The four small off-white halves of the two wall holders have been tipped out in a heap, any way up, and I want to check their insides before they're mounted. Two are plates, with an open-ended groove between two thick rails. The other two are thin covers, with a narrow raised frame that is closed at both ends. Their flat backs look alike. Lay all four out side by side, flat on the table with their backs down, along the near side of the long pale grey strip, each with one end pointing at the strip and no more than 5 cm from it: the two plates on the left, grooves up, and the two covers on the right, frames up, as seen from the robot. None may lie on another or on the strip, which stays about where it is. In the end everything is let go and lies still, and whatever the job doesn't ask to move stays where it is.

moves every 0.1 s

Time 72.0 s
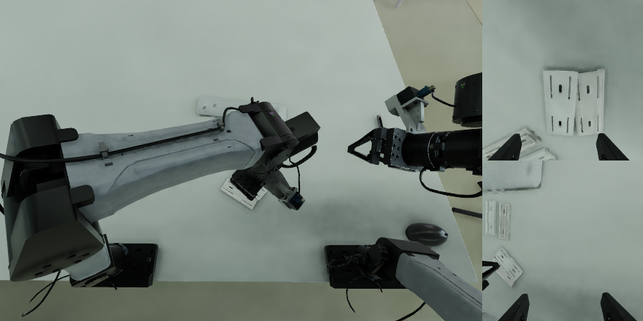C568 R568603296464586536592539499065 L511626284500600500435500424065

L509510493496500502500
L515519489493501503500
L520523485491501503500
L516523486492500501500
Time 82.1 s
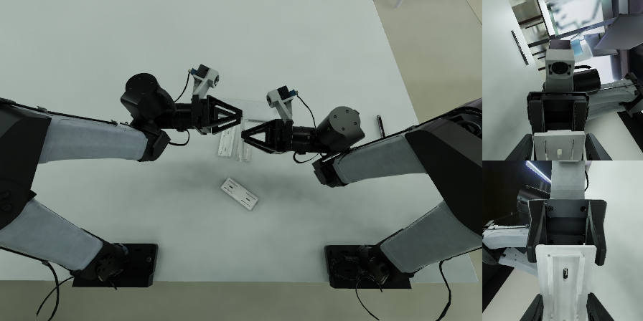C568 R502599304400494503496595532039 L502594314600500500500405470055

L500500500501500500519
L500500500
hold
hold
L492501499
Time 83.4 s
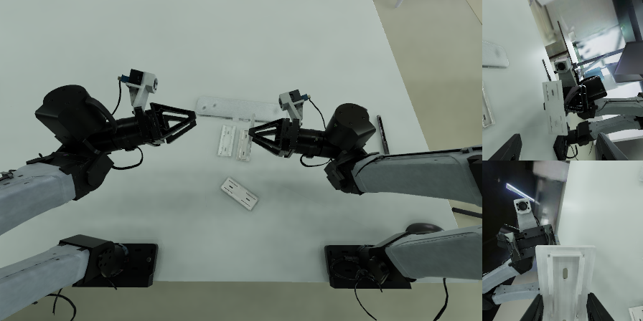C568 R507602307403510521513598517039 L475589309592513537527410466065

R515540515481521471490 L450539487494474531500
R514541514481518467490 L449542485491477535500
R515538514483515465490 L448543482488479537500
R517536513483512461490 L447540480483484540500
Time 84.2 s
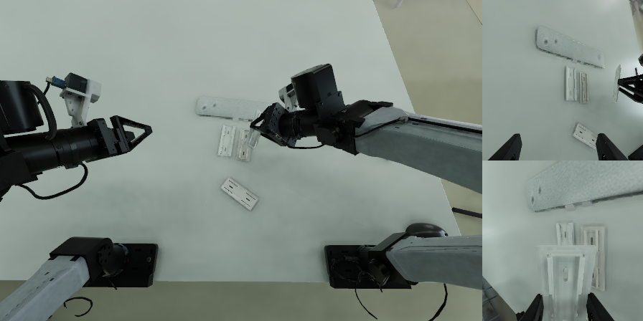C568 R512618319441575530574565483039 L446595303546570555585448493065

R530544493475494446490 L470531471470503523500
R531538490475490447490 L483524473478503514500
R534532488475487448490 L491513480486502508500
R533534483479489459490 L495508487491501504500
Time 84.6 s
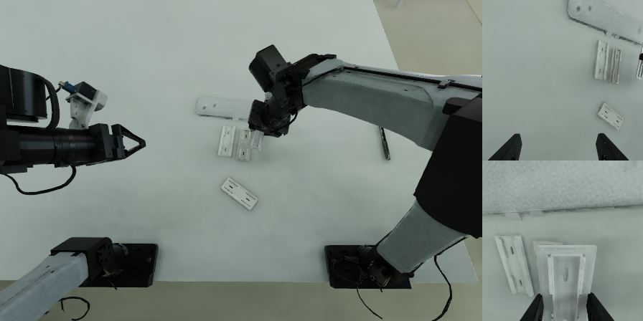C568 R514629324480597511596522482039 L441601298536584540592461499065

R531537480483491470490 L497506491493500502500
R527532478488494481490 L498505494495500501500
R518524485492497488490 L499504496495500501500
R510516490496498493490 L499503497496500501500
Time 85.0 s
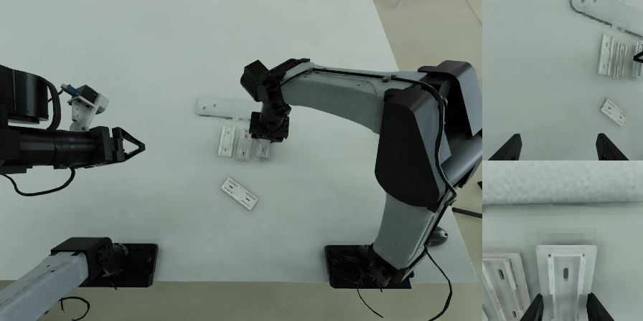C568 R520638321497600501599503486039 L440602297535586536593462500065

R508513490496499495490 L500502498
R506510491497499496490
R504507492497499497490
R504506493497499497490
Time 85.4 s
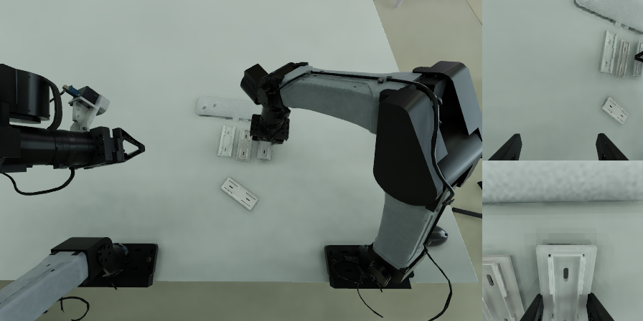C568 R520640320498600501599502487039 L440603296535587535593463501065

R504505493497499497490
R504505492496499497490
R504505492496499497490
R504504492496500497490
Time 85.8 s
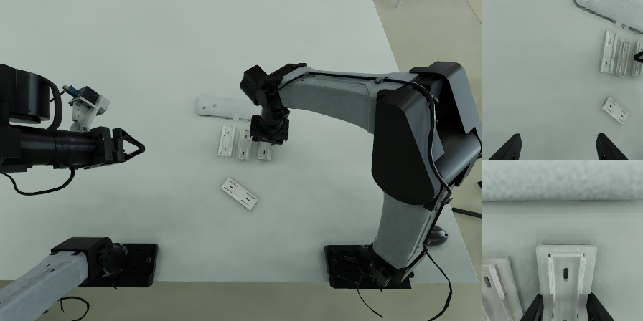C568 R521641320499600500599501487039 L440603296535587535593463501065

R504502494497500498490
R503500496
R502500497
R502500497
R502500497
R502500497
R502500497
R502500498
R502500498
R502500498
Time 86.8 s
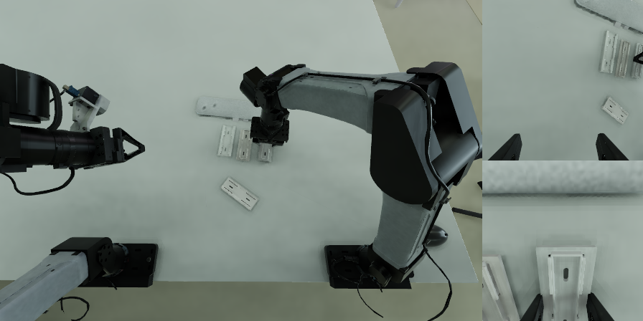C568 R521641319501600499599499488039 L440603296535587535593463501065

R501500498
R501500498
R501500498
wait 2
R500500499500500500514
R500500499500500500512
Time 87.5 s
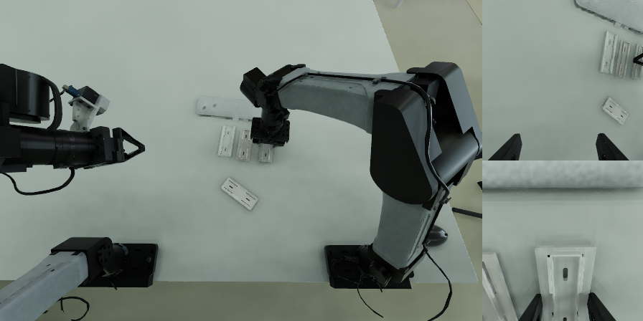C568 R522641318502600497599498488046 L440603296535587535593463501065

R499500500500500501509
R496499506502500502500
R494499507503500502500
R494499507503500502500
R495497507503500502500
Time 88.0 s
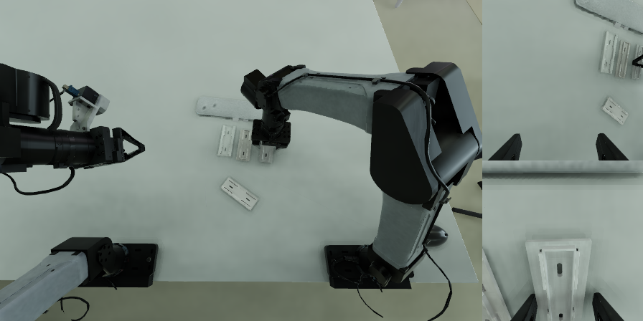C568 R522642317503600496599497488051 L440603296535587535593463501065

R496495507503500502500
R496488506503500502500
R496481505
R490470496502492501500
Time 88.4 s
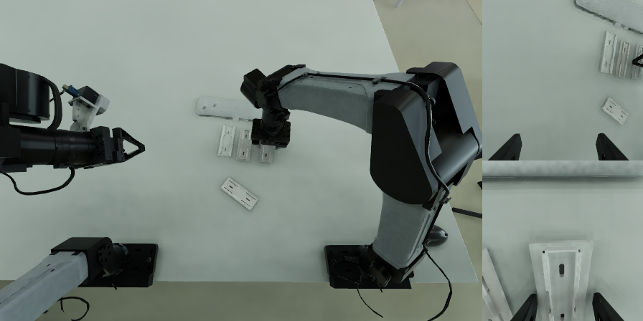C568 R522641317502600496599497488051 L440603296535587535593463501065

R484460487502485501500
R472463467501469501500
R463469450501456502500
R459478441501447502500
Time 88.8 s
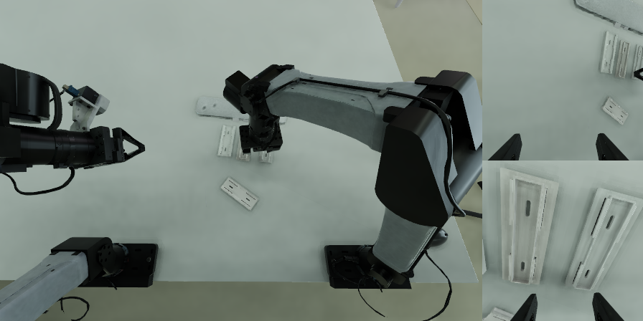C568 R512634307502600497598498518051 L440603296535587535593463501065

R461486437500443501500
R465489442500446501500
R468489448501449502500
R477488463501460503500
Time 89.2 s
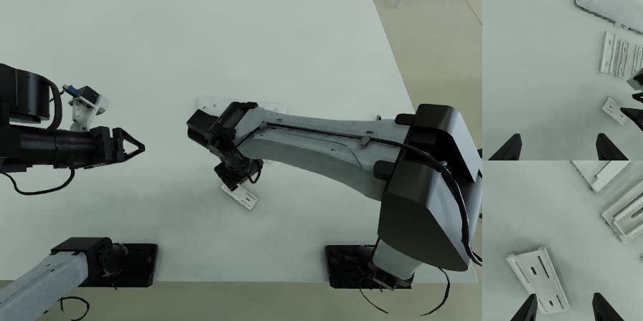C568 R500633287504600497574499567051 L440603296535587535593463501065

R484488475502470503500
R491489489502482503500
R497489498502491503500
R499489501502496503500
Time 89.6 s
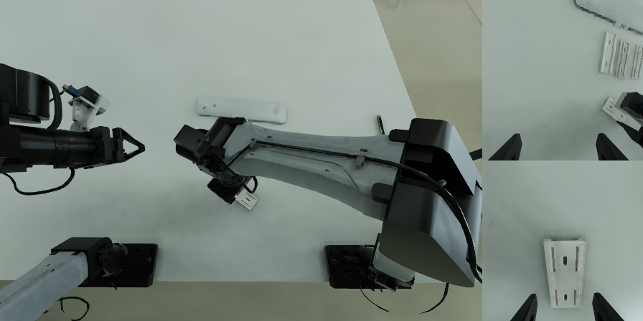C568 R497633282504600497560500580051 L440603296535587535593463501065

R499489501502498503500
R499489501502498503500
R499489501502498503500
R499491501502499503500
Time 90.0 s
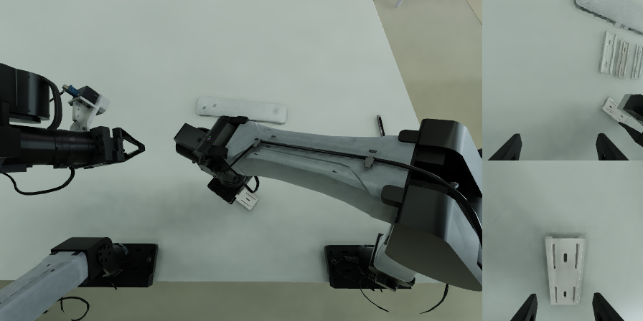C568 R497631282502600498559501581051 L440603296535587535593463501065

R499495501
hold
hold
R500502501
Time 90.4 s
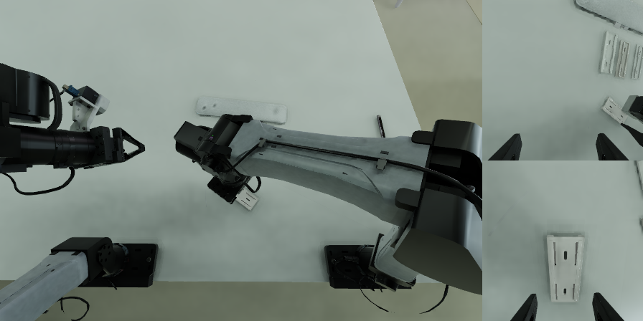C568 R497630282501600499559501581051 L440603296535587535593463501065

hold
hold
R500508501500500499515
R500514501500501499515
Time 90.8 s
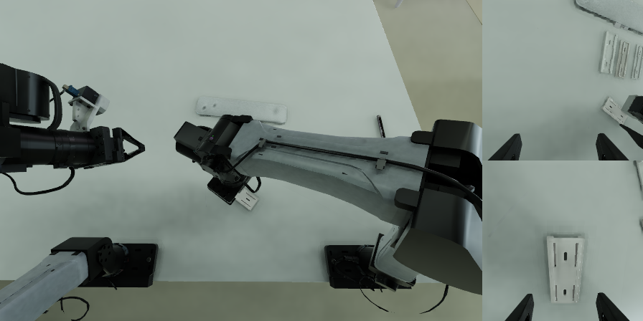C568 R497630282500600499559501581061 L440603296535587535593463501065

R500524501500501499509
R499532502
R499532502
R498530502
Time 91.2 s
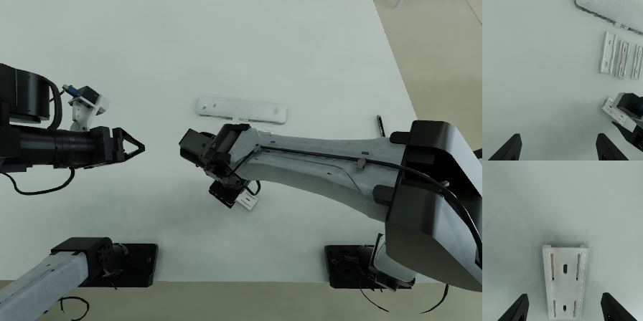C568 R497637282501600499559500581066 L440603296535587535593463501065

R498522502
R498517502
R499514501
R501512500
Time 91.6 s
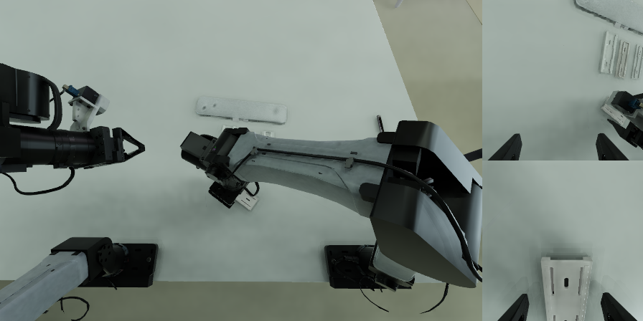C568 R496639283499600500559501581066 L440603296535587535593463501065

R502511500
R503511500498501497500
R503511499498501497500
R503511499498501497500
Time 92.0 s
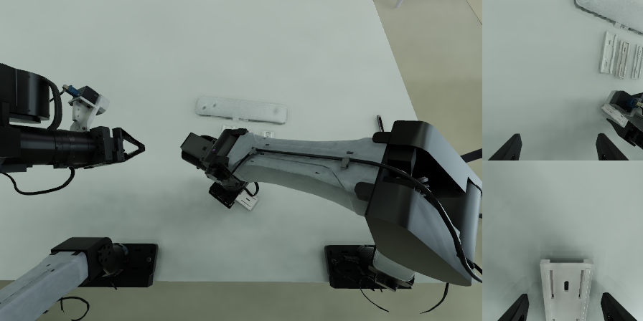C568 R497640283500600499559501581066 L440603296535587535593463501065

R502508500
R501503500
hold
hold
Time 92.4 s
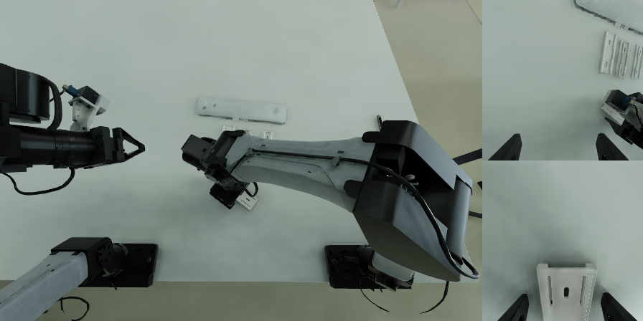C568 R497642282501600499559500581066 L440603296535587535593463501065

R500500501500501500462
R500500501500501500462
R500500501500501500479
R500500501500500500489
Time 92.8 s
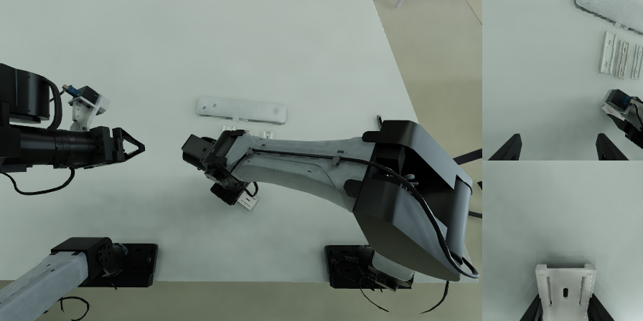C568 R497642283501600498559501580039 L440603296535587535593463501065

R500500501500500500489
R500500501500500500489
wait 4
R499498500
R499496500
R499489500
R500483500
R501470501500504506490 L504499501504499497500
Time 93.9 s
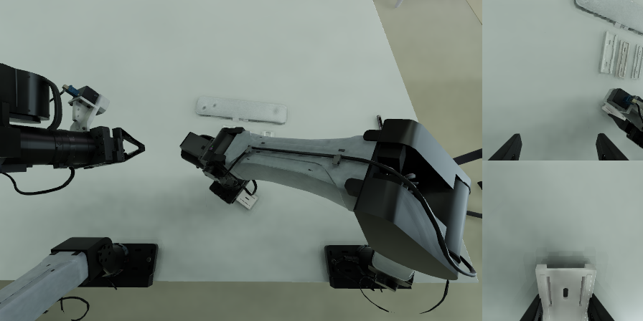C568 R497641283501600498560501580039 L440603296535587535593463501065

R502459503500509511490 L508499501508498494500
R502455507499519525490 L520499502518498486500
R501456509499526536490 L531501502525499479500
R499462511497530544490 L542498505527503471500
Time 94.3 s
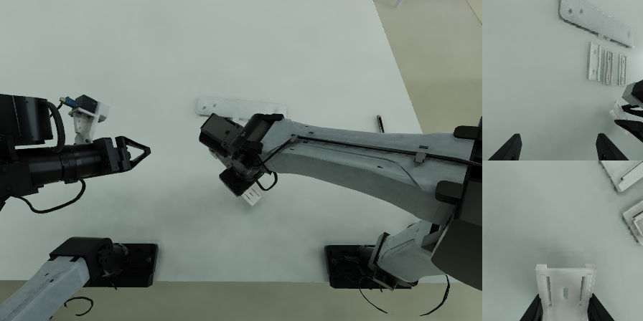C568 R502631286483599499573513567039 L445604295543575550588453496065

R489464515497530550490 L548491512528505466500
R481460520497527555490 L551485516523509463500
R477454522497525558490 L552483515518512462500
R476447525497520559490 L552478513511516464500
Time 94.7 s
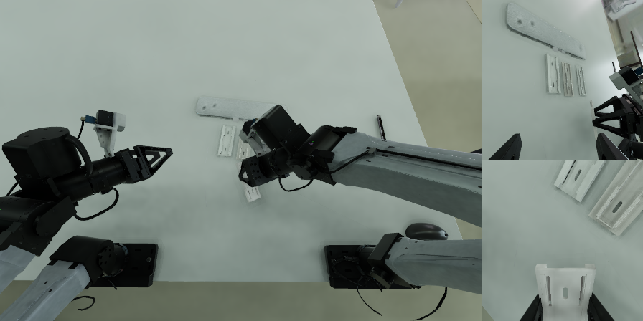C568 R505627291444583506578550538039 L459606297567548557568429481065

R477442525498515559490 L552476510506519465500
R479438525499508557490 L552476507502522467500
R482434523501503555490 L551477503499524469500
R484431522503496551490 L550476500499526472500
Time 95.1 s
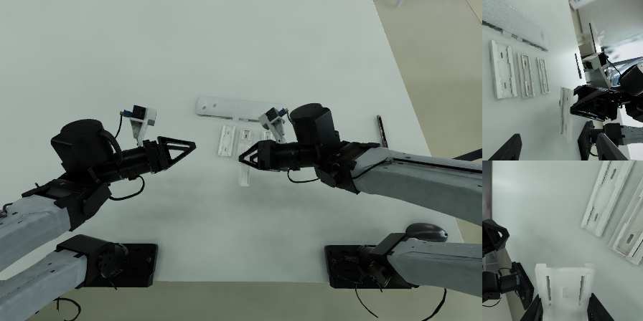C568 R503618299415550515552583520039 L474607300587529539540411478065

R488434519505491547490 L549474498500528473500
R492439513507486541490 L546471498504529476500
R496442507510483536490 L543468499507529477500
R497448500513483528490 L531469496510523482500
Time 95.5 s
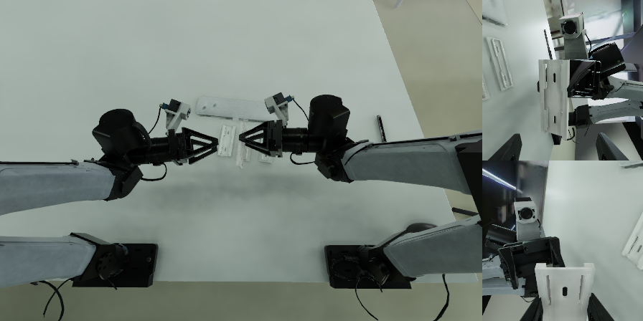C568 R502609308402518510519597517039 L489605302598511514514403478065

R497453496514485521490 L521475493510518486500
R497459493514488515490 L510481491509512491500
R497467492513491510490 L504488492507507495500
R499477492510494507490 L501493493504504497500
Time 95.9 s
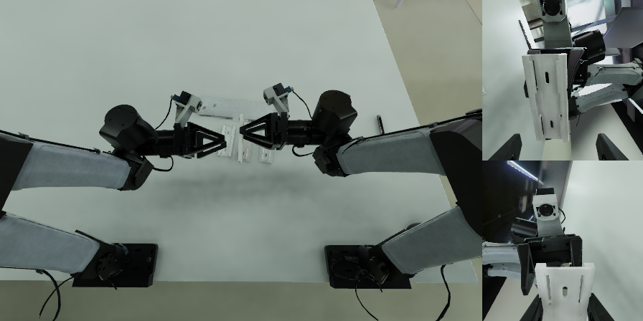C568 R501602308400505503505597524039 L493600301600502504503404471065

R499483493508496505490 L501497494503503498500
R499485495507497504490 L501498495502502499500
R499487495507497503490 L500500496
R500489496506498503490 L500501497
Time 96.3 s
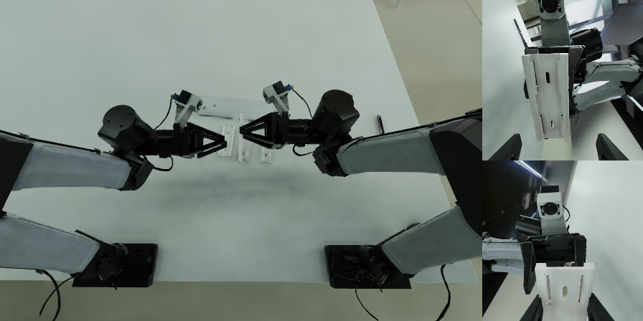C568 R501600307400503500503596527039 L493599300600500502501405469065

R500491497505499502490 L500502498
R500493498504500501490 L500502499
R500496499 L500503499
R500496499 L499503499
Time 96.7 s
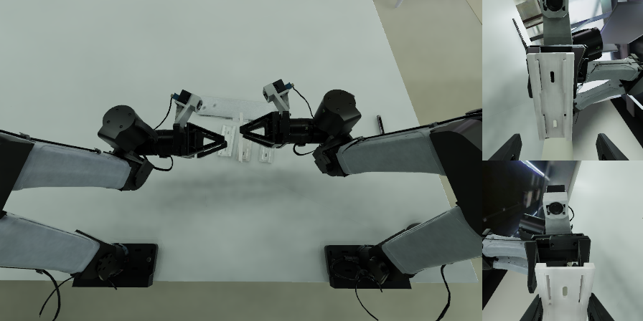C568 R501599307400501500501596529039 L493599300600500502501405468065

R500497499 L499502499
L499502499
hold
R500503500
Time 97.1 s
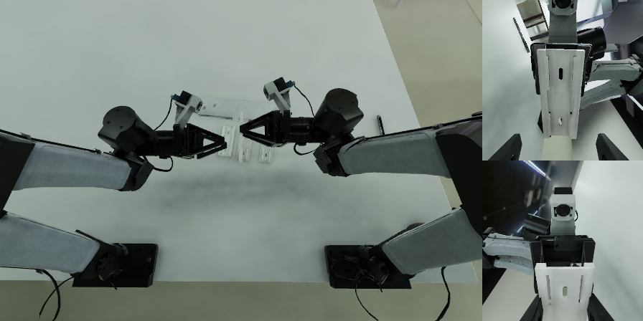C568 R501598307400501500501595532039 L493599300600500502501405469065

R500503500
R500502500
hold
hold
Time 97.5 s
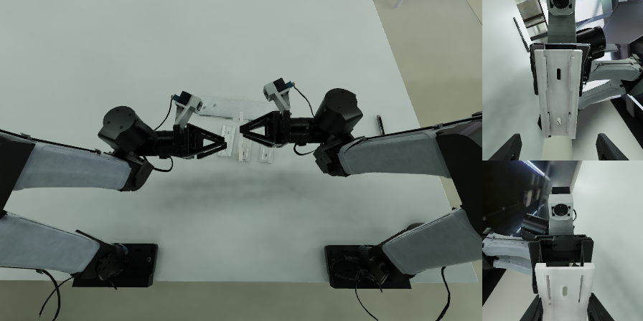C568 R501598307400501500501595531039 L493599300600500502501405469065

hold
hold
L505501499
L511501498500501500500
L518502497
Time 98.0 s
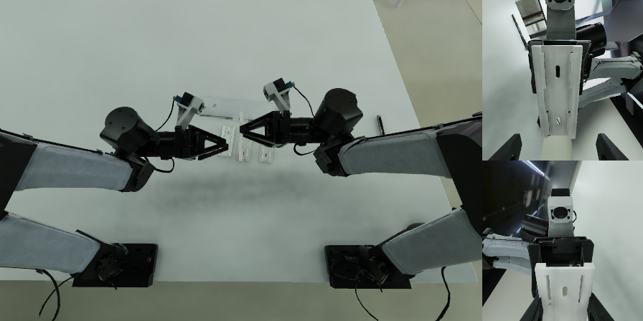C568 R501598307400501500501595531039 L494600298600501499500405469065

L523501499500501500500
L521499504
L518496508502498500500
L513496510502497500500
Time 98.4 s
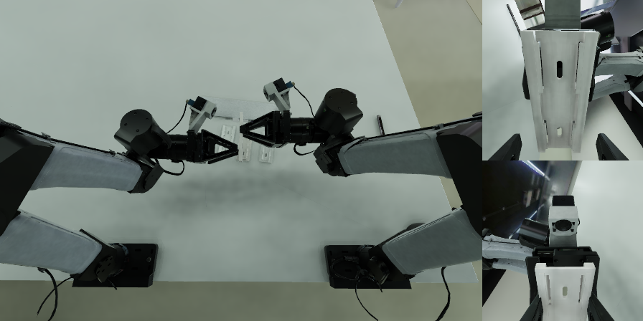C568 R501598307400501500501595531039 L500600296600501496500405470065

L510497509501497500500
L507497508501497500500
L505498508501497500500
L504497507
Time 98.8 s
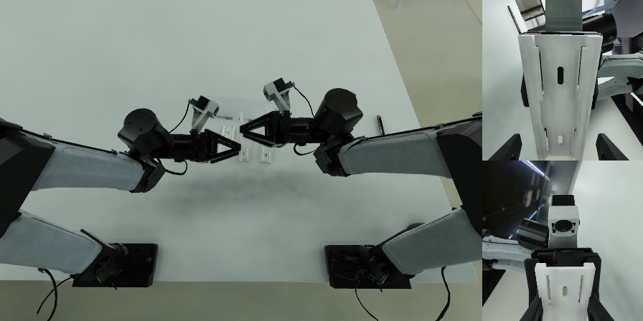C568 R501598307400501500501595531039 L501601297600502497501405469065

L504497507
L504496507
L503496506
L502498504
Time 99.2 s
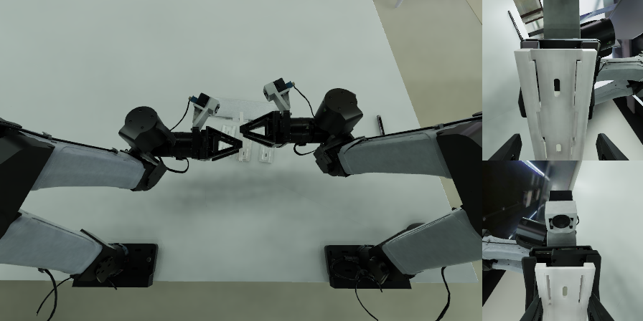C568 R501598307400501500501595531039 L502600298600501499501405468065

hold
hold
hold
hold
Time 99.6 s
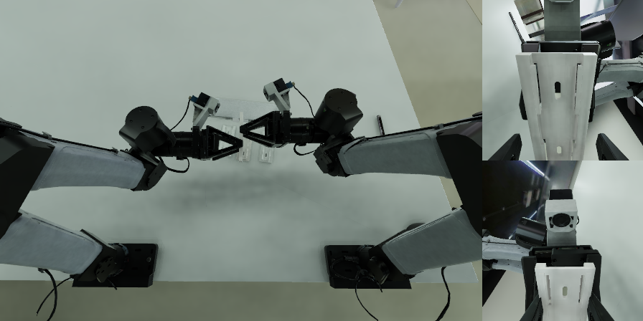C568 R501598307400501500501595531039 L502600299600501500501405468065

L500500500500500500462
L500500499500500499462
L500500499500500500479
L500500499500500499489
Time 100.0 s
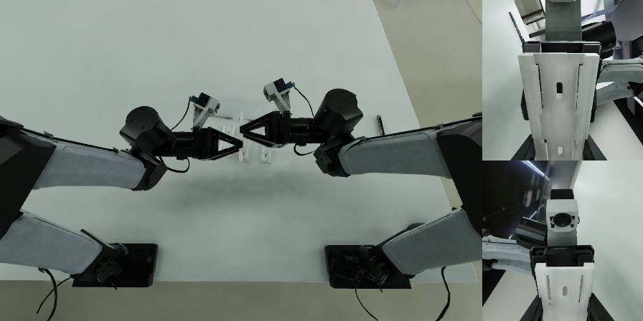C568 R501598307400501500501595531039 L502600299600501499501405468040

L499499499500500499489
L500499499500500500489
hold
hold
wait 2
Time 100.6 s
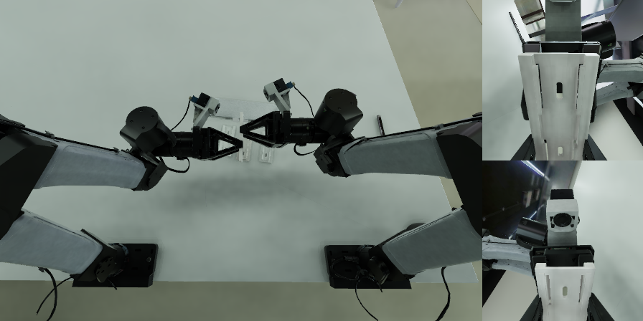C568 R501598307400502500501595531039 L502600299600501499501405469040

R500500500500499500527
R500500500500499501527
R500500500500499500519
hold
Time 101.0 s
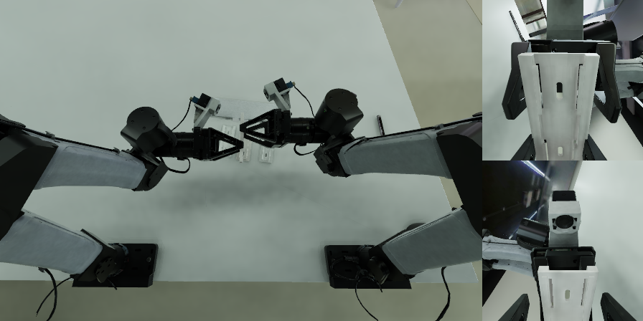C568 R501598307400501500501595531065 L503600299600501499501405469040

L498499500
hold
R508501500
R516501500
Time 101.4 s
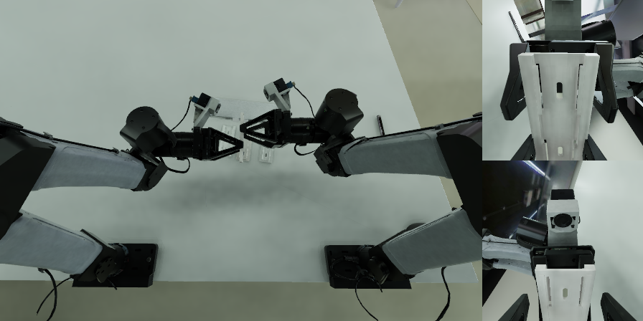C568 R502598307400501499501595531065 L503600298600501499501405468040

R536502499499506498500 L492501501499499500490
R552503495498512495500 L486502502499498501490
R558503490500520490500 L482508508496490507490
R554504489503525485500 L480514514493483512490
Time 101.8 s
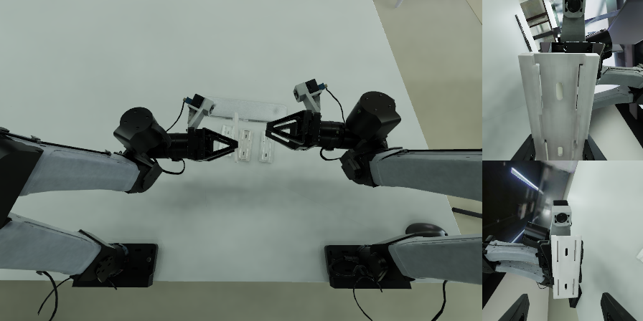C568 R517595306401505514509594531065 L499600299600504504505405470040

R550512489504527480500 L480522518491479519490
R551523491503529476500 L479533523490475525490
R554532493500529471500 L476543526488475532490
R556537492498528468500 L474547526488477536490
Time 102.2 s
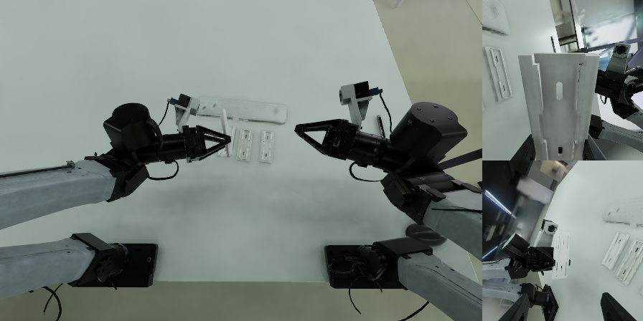C568 R533592304412518544536585538065 L493605304593525525531407479040

R557539490494525465500 L473546526488481541490
R558538488491523463500 L472544524488485544490
R558534486483518460500 L469545520487491549490
R558530483477514459500 L468546514484496552490
